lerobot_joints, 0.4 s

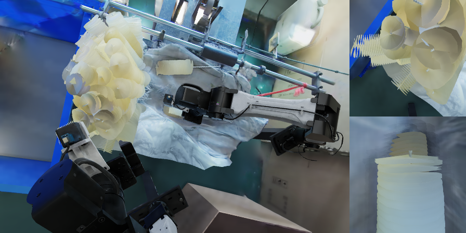R joints 52 133 97 -47 -5 3, 274 66 -15, 1 15 -99, 76 -65 -9, 28. L joints 14 77 97 -84 6 11, 274 357 305, 44 0 -90, 2 -100 1, 95. Camera 303 277 754, -4 -21 -98, -40 -89 20
{"right_j1.pos": 51.9, "right_j2.pos": 133.1, "right_j3.pos": 97.1, "right_j4.pos": -46.7, "right_j5.pos": -4.8, "right_j6.pos": 3.1, "right_grip.pos": 30, "left_j1.pos": 13.5, "left_j2.pos": 77.0, "left_j3.pos": 96.5, "left_j4.pos": -84.0, "left_j5.pos": 6.4, "left_j6.pos": 10.9, "left_grip.pos": 100}

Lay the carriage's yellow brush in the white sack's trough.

{"right_j1.pos": 52.5, "right_j2.pos": 135.4, "right_j3.pos": 95.5, "right_j4.pos": -43.0, "right_j5.pos": -5.3, "right_j6.pos": 3.9, "right_grip.pos": 0, "left_j1.pos": 13.5, "left_j2.pos": 77.0, "left_j3.pos": 96.5, "left_j4.pos": -84.0, "left_j5.pos": 6.4, "left_j6.pos": 10.9, "left_grip.pos": 100}
